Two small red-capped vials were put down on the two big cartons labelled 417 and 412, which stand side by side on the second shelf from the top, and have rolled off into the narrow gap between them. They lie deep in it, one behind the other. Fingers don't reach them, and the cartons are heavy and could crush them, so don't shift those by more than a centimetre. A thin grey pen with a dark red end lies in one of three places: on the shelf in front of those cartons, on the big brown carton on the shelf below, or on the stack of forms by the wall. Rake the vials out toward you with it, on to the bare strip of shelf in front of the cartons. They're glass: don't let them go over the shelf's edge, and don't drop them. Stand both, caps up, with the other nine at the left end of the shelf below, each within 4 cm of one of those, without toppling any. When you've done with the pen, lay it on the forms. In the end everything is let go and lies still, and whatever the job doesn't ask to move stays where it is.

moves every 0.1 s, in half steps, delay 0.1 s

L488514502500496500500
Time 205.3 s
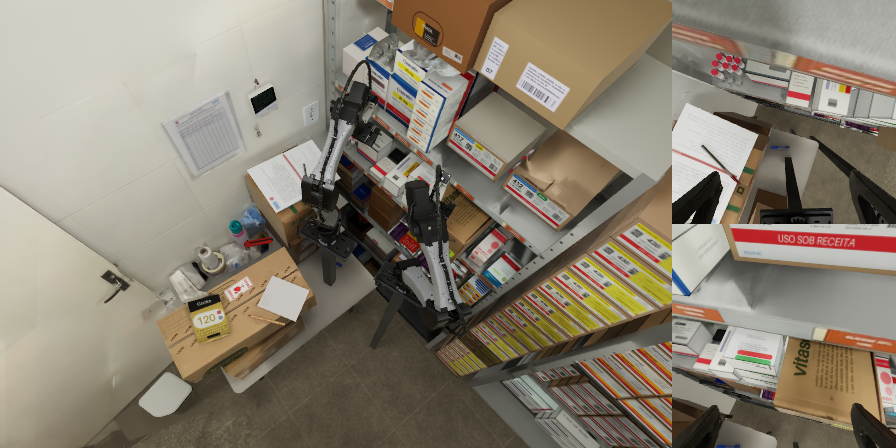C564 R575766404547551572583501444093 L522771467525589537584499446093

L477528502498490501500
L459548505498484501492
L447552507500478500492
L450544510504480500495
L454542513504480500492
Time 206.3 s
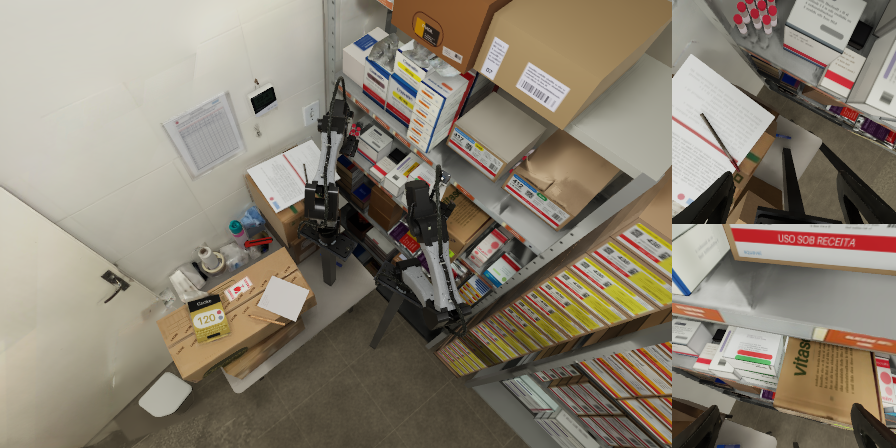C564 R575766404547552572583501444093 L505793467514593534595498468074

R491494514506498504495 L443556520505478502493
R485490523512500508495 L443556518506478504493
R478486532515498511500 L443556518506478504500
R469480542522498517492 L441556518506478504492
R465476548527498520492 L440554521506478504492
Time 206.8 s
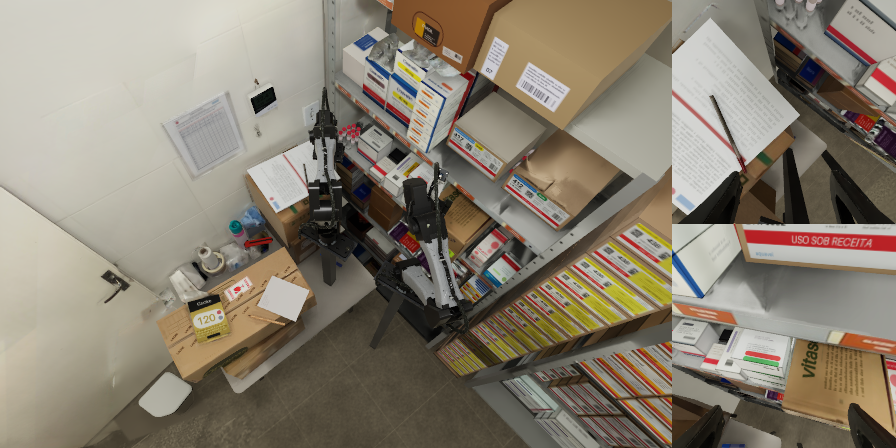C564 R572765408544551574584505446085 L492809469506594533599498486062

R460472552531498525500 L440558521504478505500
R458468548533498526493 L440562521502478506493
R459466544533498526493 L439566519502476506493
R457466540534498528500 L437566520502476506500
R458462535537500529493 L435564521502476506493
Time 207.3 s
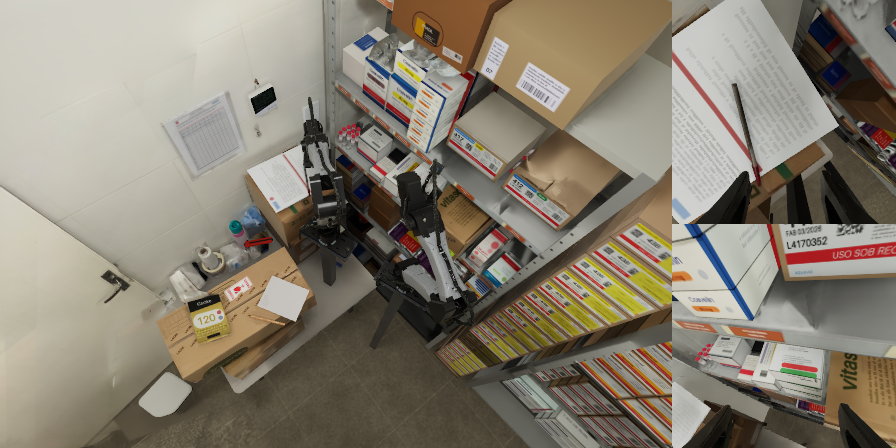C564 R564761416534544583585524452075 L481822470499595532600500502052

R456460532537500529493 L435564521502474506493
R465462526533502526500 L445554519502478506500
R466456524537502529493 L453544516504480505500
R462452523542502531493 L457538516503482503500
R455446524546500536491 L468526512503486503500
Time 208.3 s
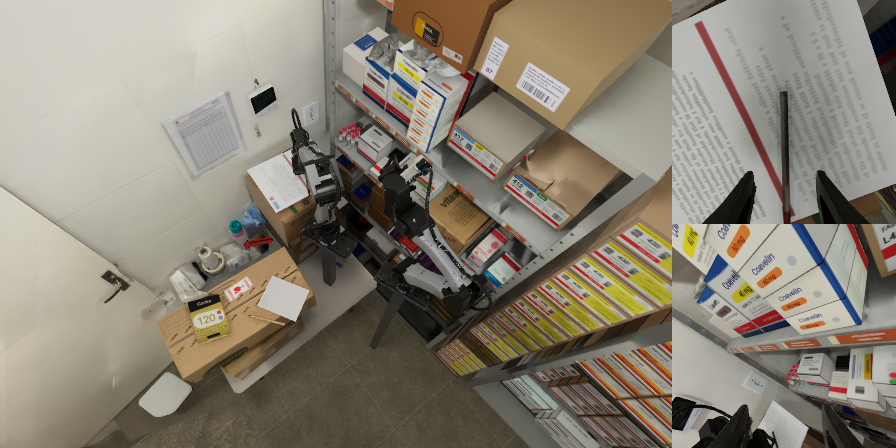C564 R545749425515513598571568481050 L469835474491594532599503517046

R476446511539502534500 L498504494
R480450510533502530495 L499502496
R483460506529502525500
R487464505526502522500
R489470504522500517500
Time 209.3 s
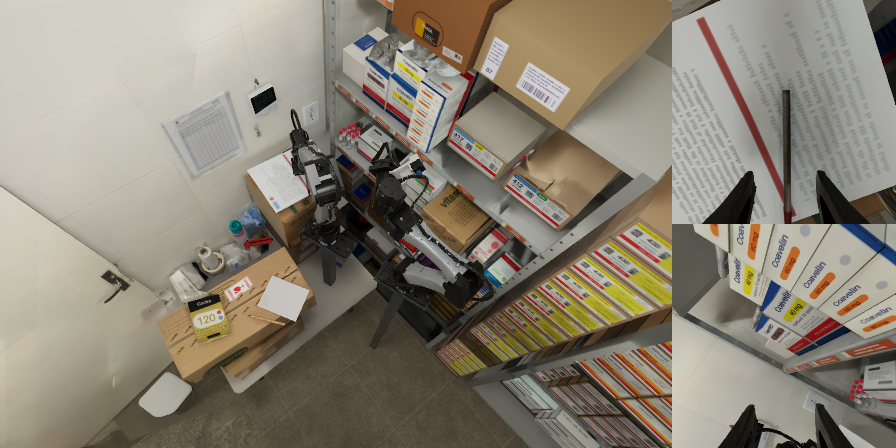C564 R537741429514490599553585502043 L468835474491595532598503518046

R497488499508500505500
R501494497
R502494495
R502496495
R502498495
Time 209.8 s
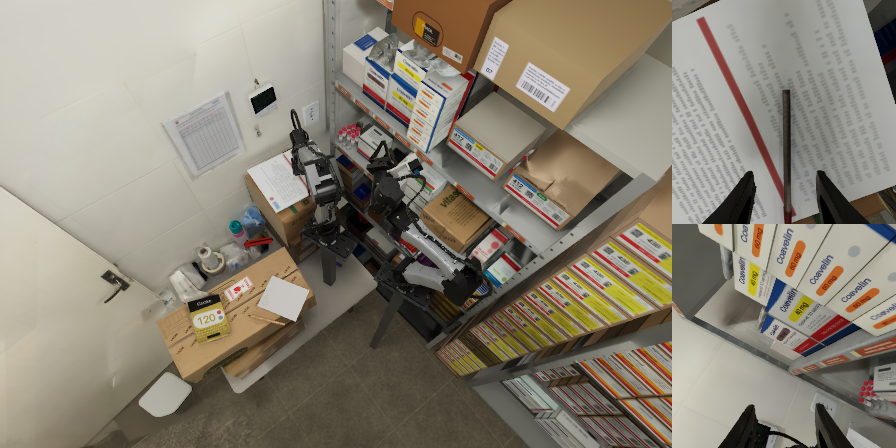C564 R536740430514488598551586504043 L468835474491595532598503518046

R502498495
R503498497
R503498497
hold
hold
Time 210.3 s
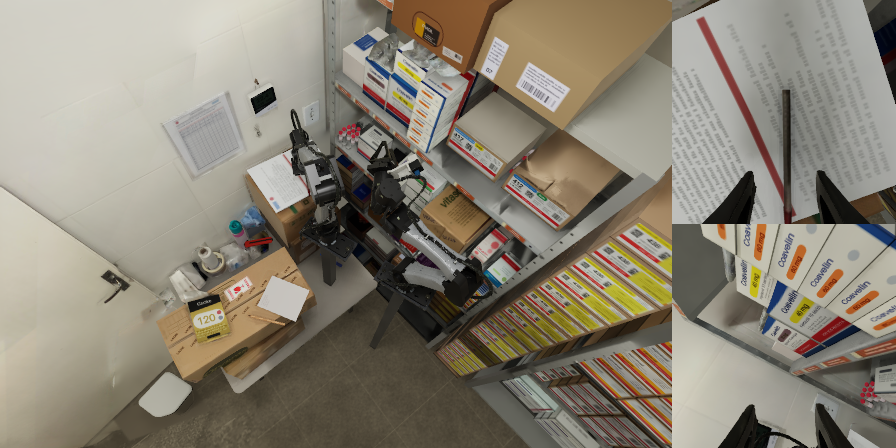C564 R536740429514487598551586504043 L468835474491595532598503518046

hold
hold
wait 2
L500508500496500500500
L501516502493500498500
L500528504488500496490
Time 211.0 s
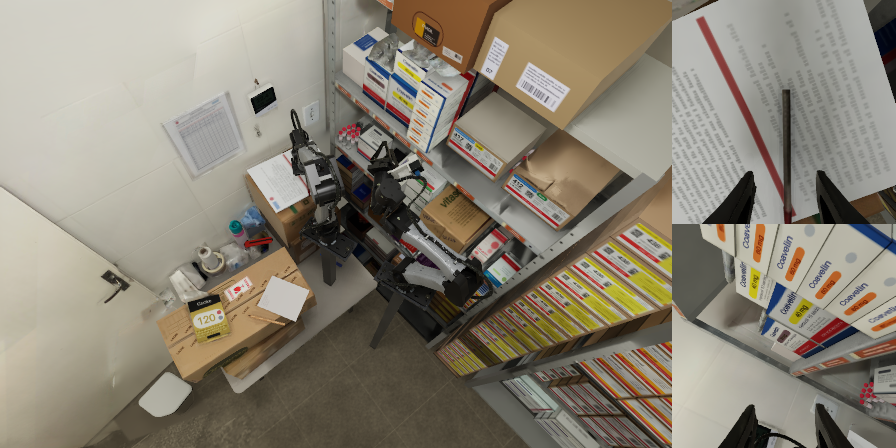C564 R536740429514487598551586504043 L468837473492595530598503518046

L499532509486500497490
L499520513490500497494
L496510519496500500492
L497506520498500501492
L496508519497502499495
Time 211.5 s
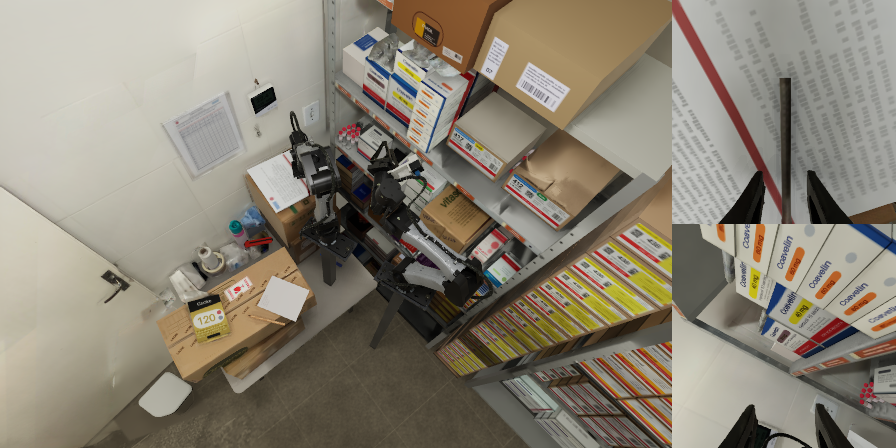C564 R536740429514487598551586504043 L469843472495598521598501518029

L496506519
L497504520498502501500
L496504523498502501500
L496504523
L496504519
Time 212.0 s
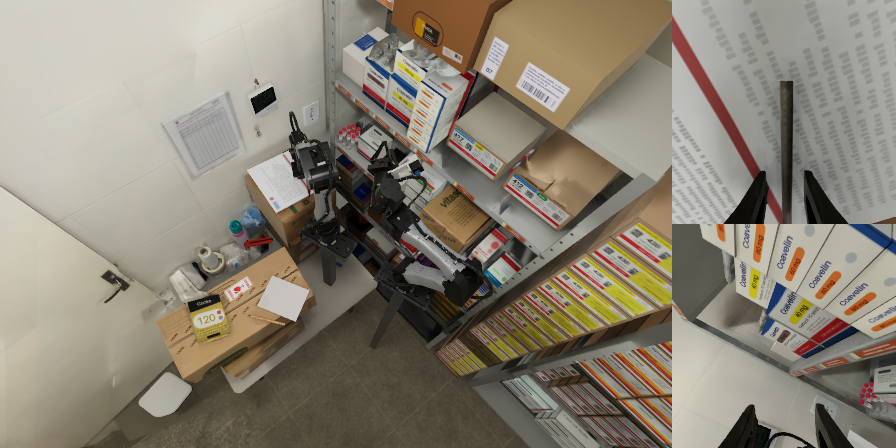C564 R536740429514487598551586504043 L468846473496598517598501518028

L498502516500502500500
L499500515
L499500515
L499500515
L499500515
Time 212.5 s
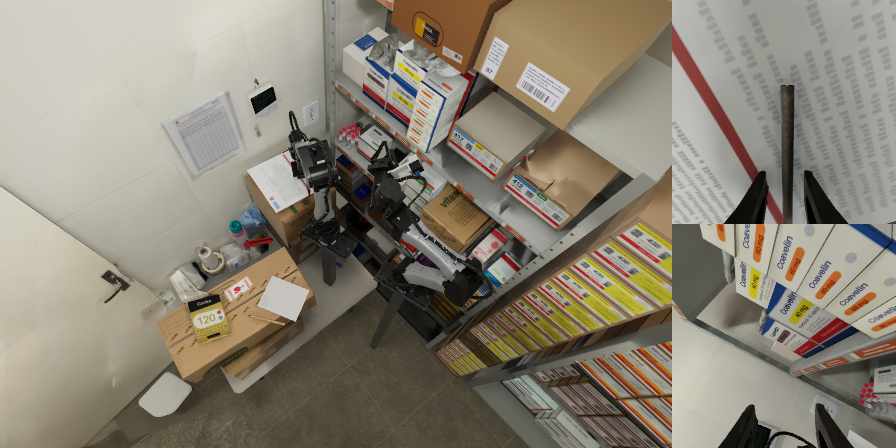C564 R536740429514487598551586504043 L468846473496599517598501518028

L499500515
L499500513
L499500509
L498500507
L500500506
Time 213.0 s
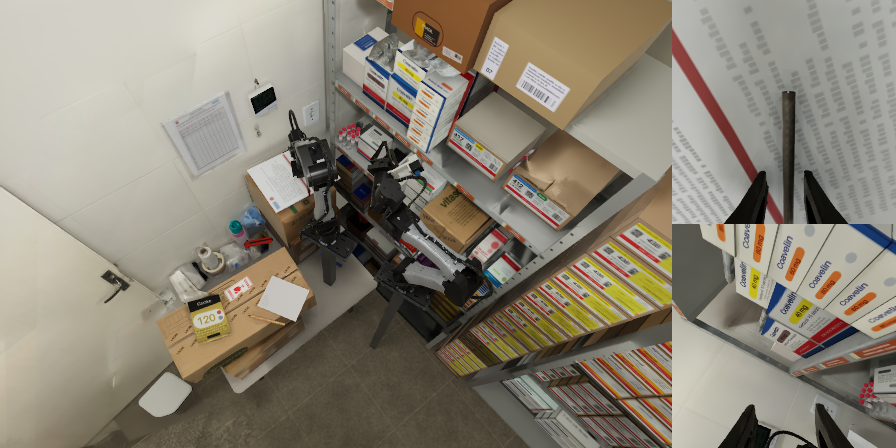C564 R536740429514487598551586504043 L468846474496599517598501518028

L500500506
L500500504
L500500504
hold
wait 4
L501502497498500501472
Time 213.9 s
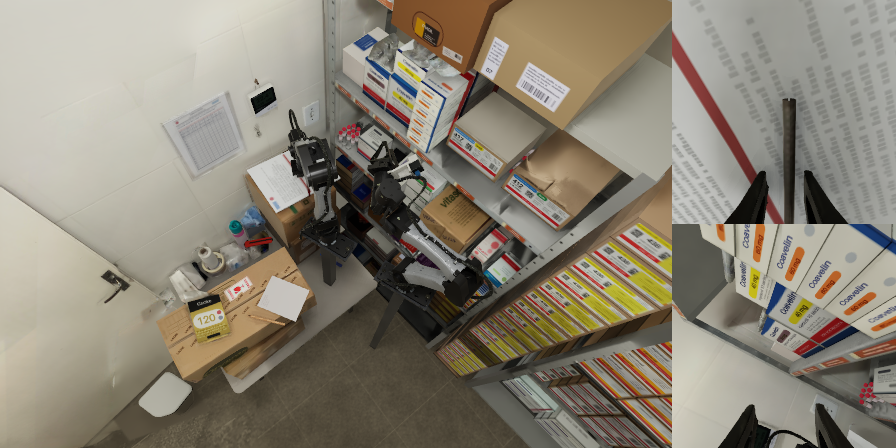C564 R536740429514487598551586504043 L468846475496598518598501518028

L501500497498500501472
L504502494497500499490
L503502492497500499494
L503502492497500499494
L503502492497500499494
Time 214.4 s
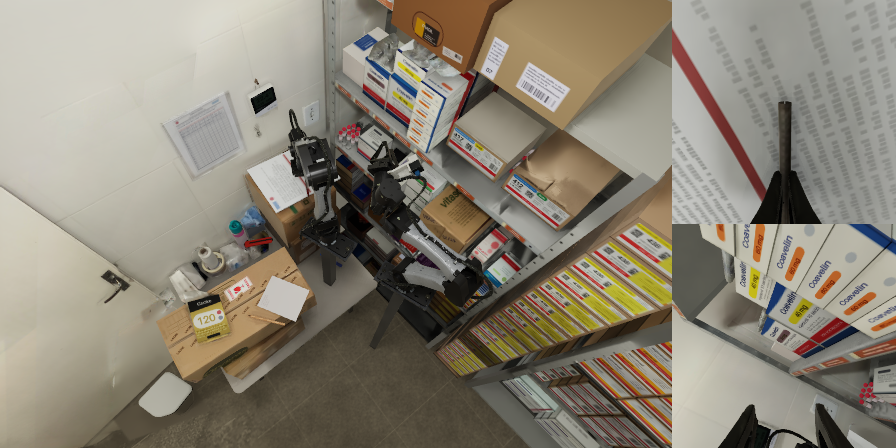C564 R536740429514487598551586504043 L467846476495598518598502518007

L503502492
L503502492
L503502492
L503502492
L503500492
L502500495
L502500495
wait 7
L501490497503500501494
L501478497507500502494
L508454499513498499494
L514430508518496497494
L530402516521492488494
L544388515517488478494
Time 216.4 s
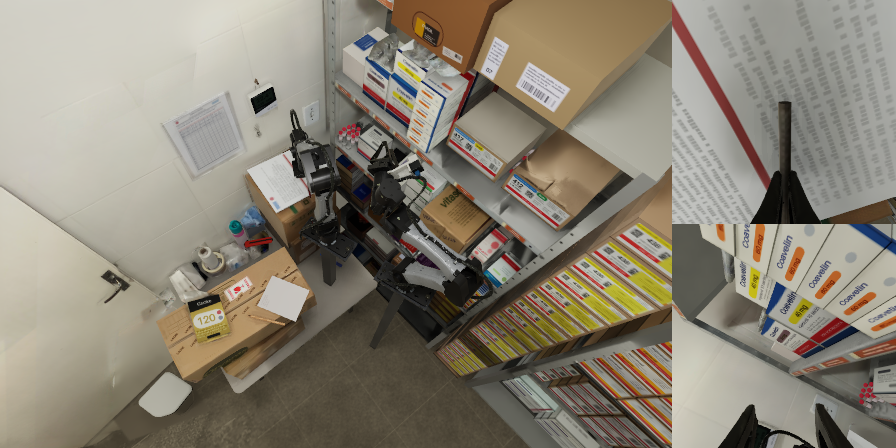C564 R536740429514487598551586504043 L471839472497598520598499519007

L561376513511484468494
L573368511508482460494
L582368503504482454494
L588370494500480451494
L589370492500480449494
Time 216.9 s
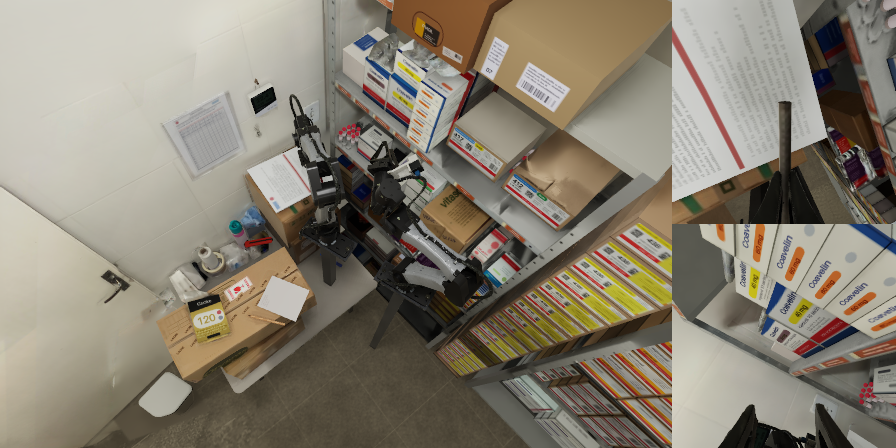C564 R536740429514487598551586504043 L482819473514596525595480526007

L591368491500480449494
L591366491500480449494
L591364493501480448494
L591362491501478448494
L591362491501478448494
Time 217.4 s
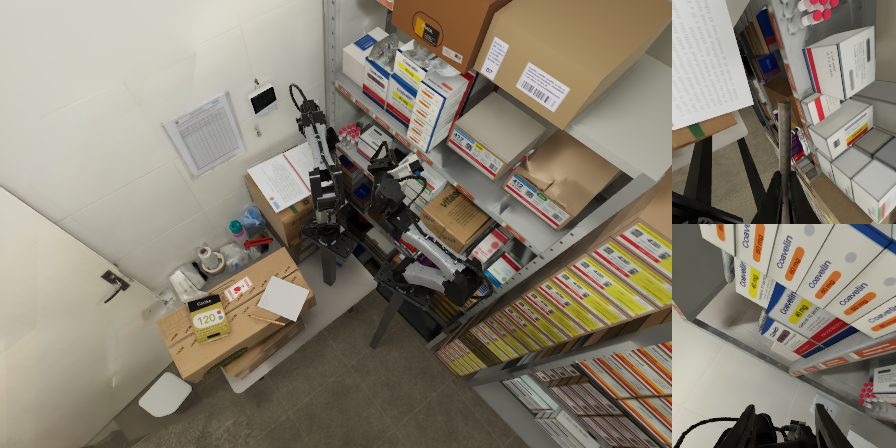C564 R536740429514487598551586504043 L499796471538589525582455536007

L590360493501478448494
L590358493501480446494
L588358496501480446494
L588356496501480446494
L588356494501478446494
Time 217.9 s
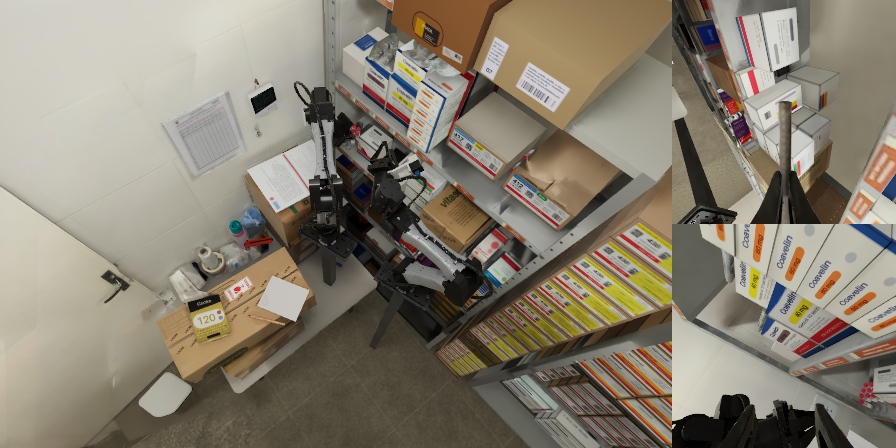C564 R536740429514487598551586504043 L515774468559575529561435545007

L584354496503478447494
L569366491507480452494
L555376487511480457494
L533406485513484467494
L517428487516488475494
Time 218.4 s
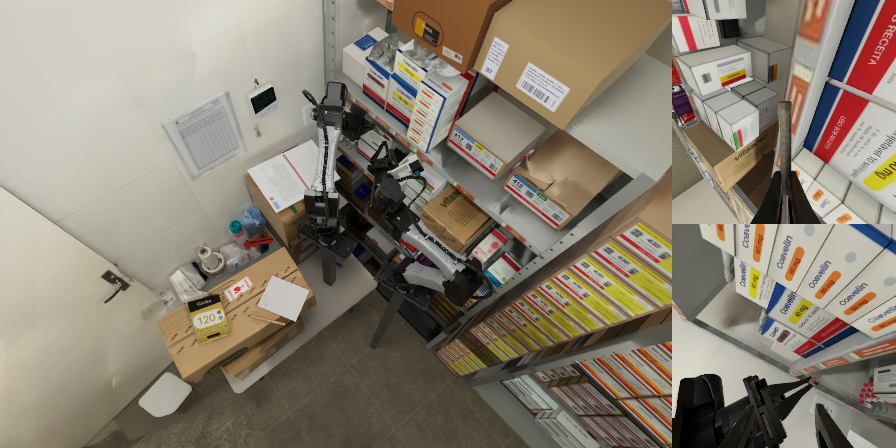C564 R536740429514487598551586504043 L530754462574558534535424554007

L506446493517492483494
L506460498515496488494
L505466502516498492494
L503468503517498494494
L500470500519498493494
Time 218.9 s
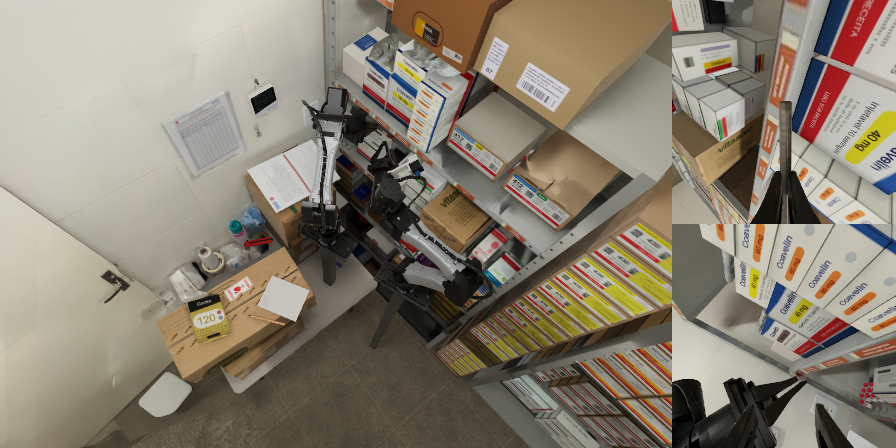C564 R536740429514487598551586504043 L531751458575554537529422555007

L499470498519500495494
L498470501519500495494
L500468506519500495494
L502472510518500495494
L503472514518500495494
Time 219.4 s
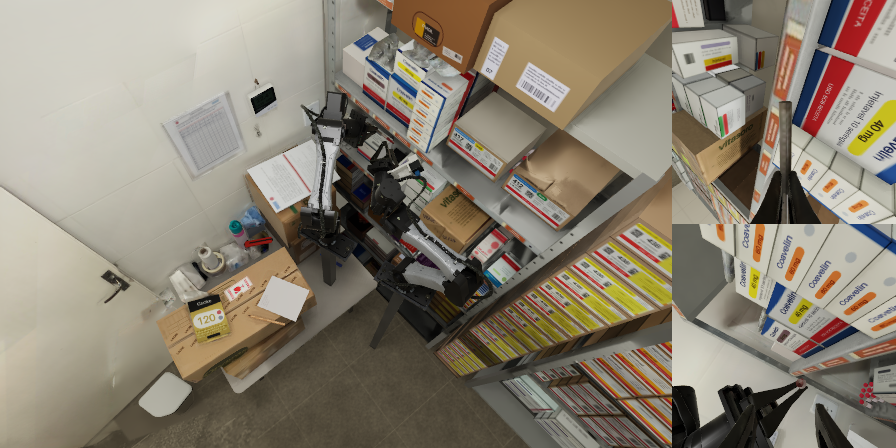C564 R536740429514487598551586504043 L530751456576553538528421554007

L501470515518500495494
L502468516518500495494
L502468516518500495494
L502470512516502496494
L502474510514502497494
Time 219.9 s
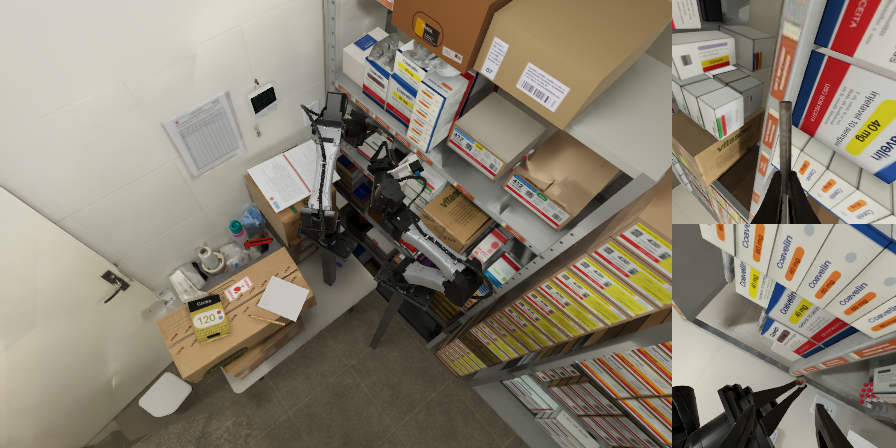C564 R536740429514487598551586504043 L530750456576552539528420553007

L500480506510500498494
L500486504506500500494
L499494503
hold
L499504503
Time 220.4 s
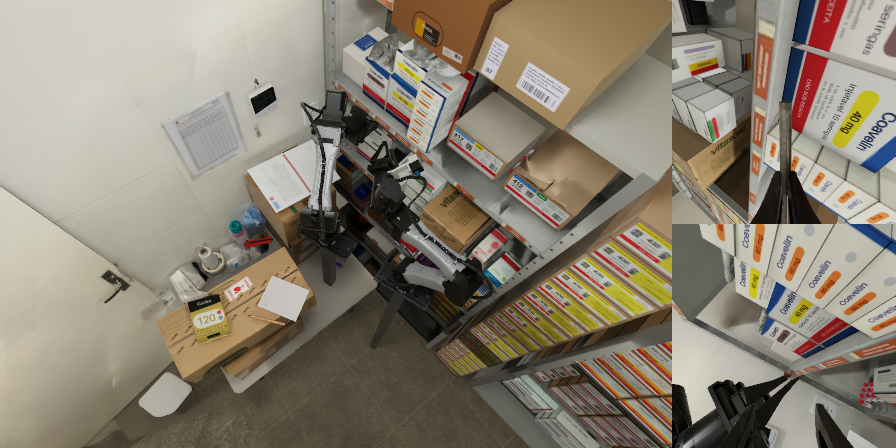C564 R536740429514487598551586504043 L531746457577548542527416548007

L499506503
L498506501
L498504501
hold
hold
L501504497
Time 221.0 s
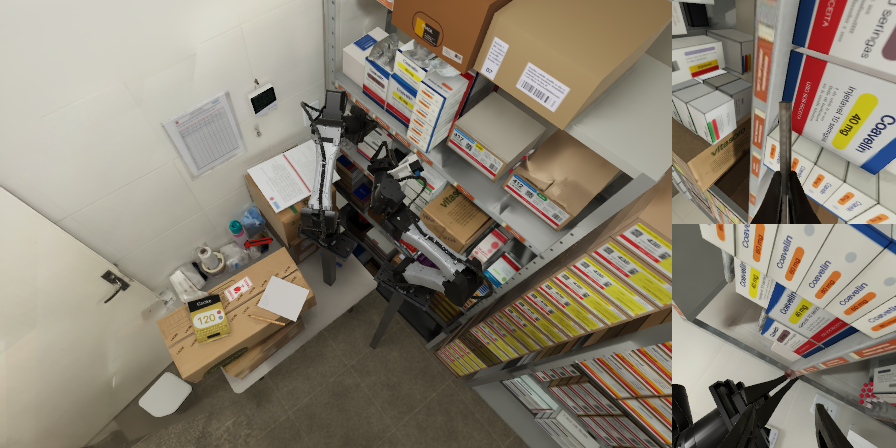C564 R536740429514487598551586504043 L531747458577549542527416548007

L501502497
hold
R503498507497502499500
R506498515497506499500
R508496527497510497500
R512486532499512498500
R516482530499512498500
R514480525500510500493
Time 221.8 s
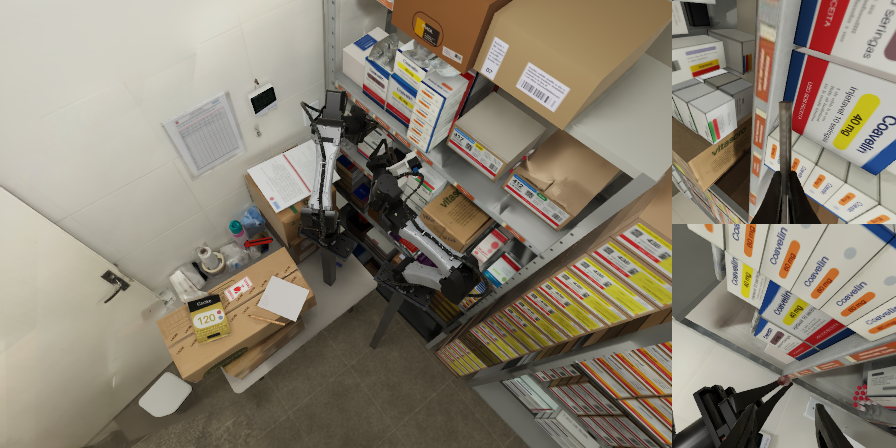C564 R537742433518490598554584499043 L531747458577549542527417548007

R513476518503508501493
R512476515503506501500
R511482517503506501500
R508482514
R507482512503504501500
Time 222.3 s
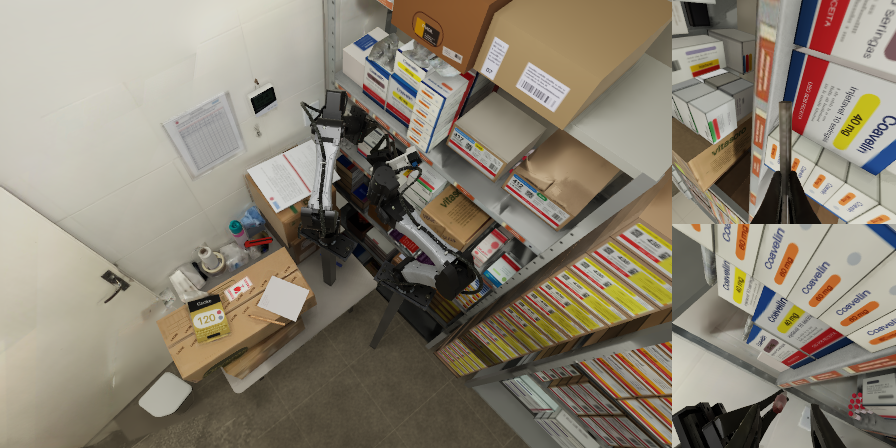C564 R538741437523491597555584495036 L531747458577549542527417548007

R507480512503504501500
R505478509
R504480505
R505482502
R504484500
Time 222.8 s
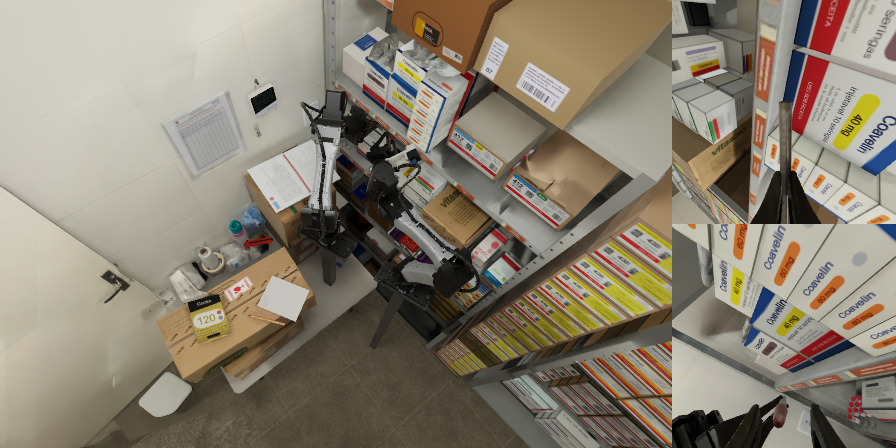C564 R538741439524491597555583494036 L531747458577549542527417548007

R504482500
R504484500
R504486500
R503492501
hold
hold
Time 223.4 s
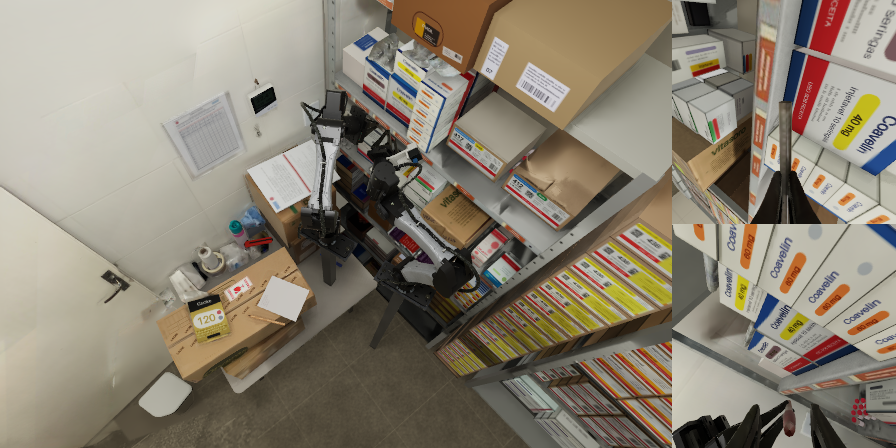C564 R539739439525490596554584495036 L531747458577549542527417548007

hold
hold
R500500500500500500464
R500500500500500500464
R502500499500500500486
R498496501503498501491
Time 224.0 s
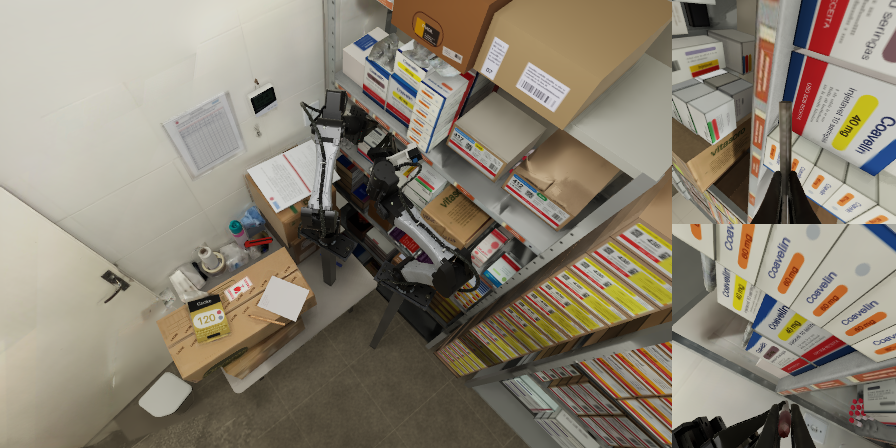C564 R539739439526491596554584494009 L530747458576549542527417548007

R498496501503498501491
R497496499503498501491
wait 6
L499502498500500500514
hold
hold
R504506499 L500502500500500500489
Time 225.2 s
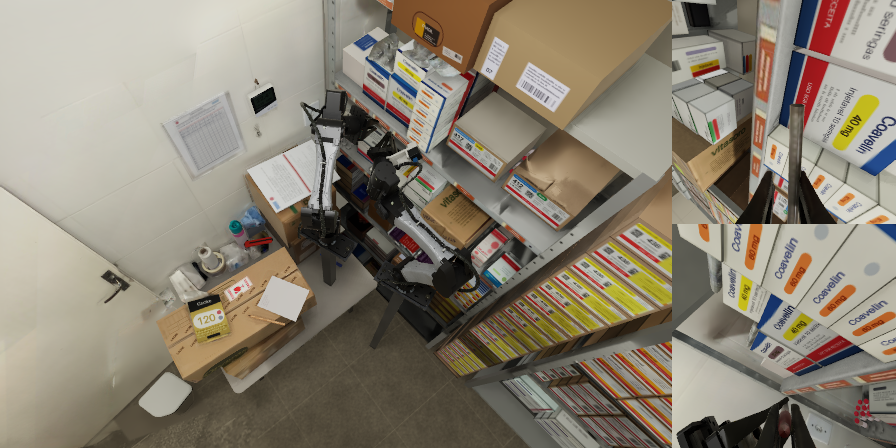C564 R538738439524489596554584496009 L530747458576549542527417548020

R504508500 L500502500500500500489
R504506500 L499504498498500501494
R506504498 L500508494
R506504498 L500506494
R506504498 L500506494
R504504499 L500506496496500500511
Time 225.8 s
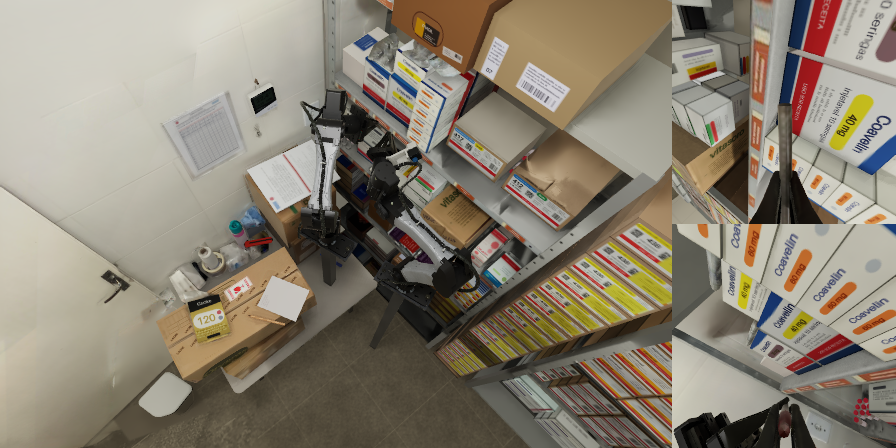C564 R538738439524489597554584496009 L530746458576548543527416547008

R504504499 L500506496496500500511
R504504499 L499502498498500501507
R502502499
hold
L501496502
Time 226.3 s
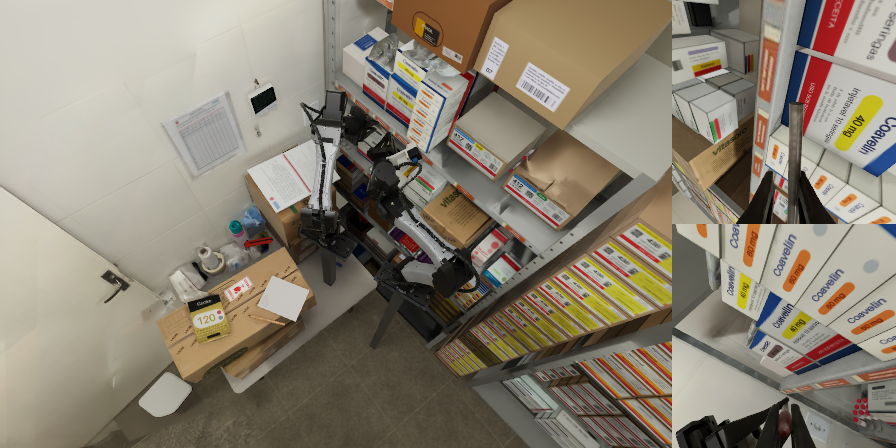C564 R538739439524489597554584496009 L530747457576550542527417549019

L498494501504500499514
L496494500504498499514
L486484497510492498514
L478476493516488498508
R500498496 L465470492521482498505
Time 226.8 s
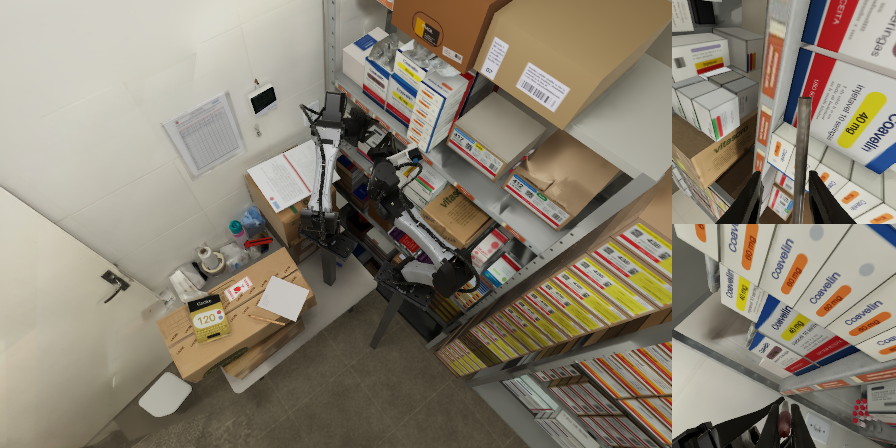C564 R539739439525490596554584495009 L529747455576549543526417549039

R505496490501498502491 L456466491523476498500
R520500475503498503491 L460472496521478498500
R534508466503498503491 L468478500516482498500
R544532459503498501491 L481486507511490500500
R550550462501498502491 L491490514506494500500
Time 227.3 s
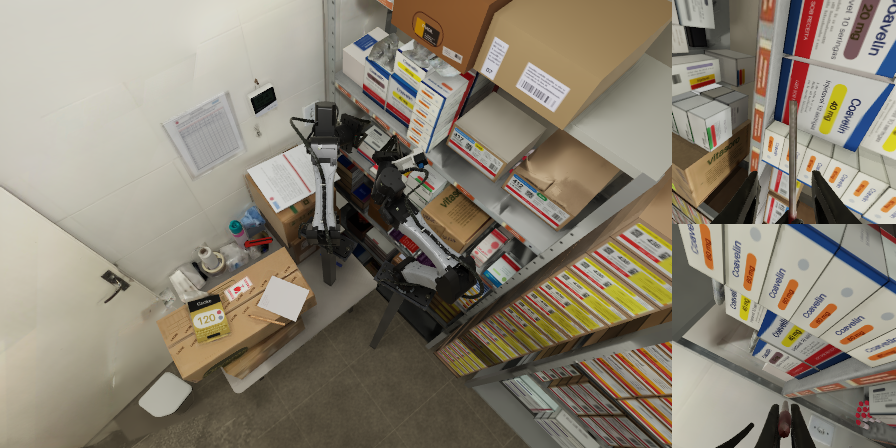C564 R543738434526487596551586498009 L522742450570543557520411542039

R534552476 L498494516
R506562483496498500491 L498492516506498500500
R484574487493500503491 L498492516506498500500
R480564493492502501491 L498492516506498500500
R475544486494512507491 L498492516506498500500
